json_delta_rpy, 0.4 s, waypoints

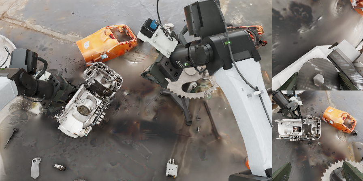R 417 -55 292, 30 63 -72, 91 -42 0, 91. L 403 219 92, 25 -53 -81, 63 -54 55, 66. Camera 63 -29 800, 47 3 -88, 5 -100 0

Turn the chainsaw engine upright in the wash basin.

{"right": {"position": {"x": -0.1, "y": 0.1, "z": 0.0}, "rotation": {"roll": 0.1, "pitch": 0.0, "yaw": 0.1}, "grip": 1.00}, "left": {"position": {"x": 16.9, "y": 11.1, "z": -7.3}, "rotation": {"roll": -13.1, "pitch": 3.6, "yaw": -2.3}, "grip": 0.27}}
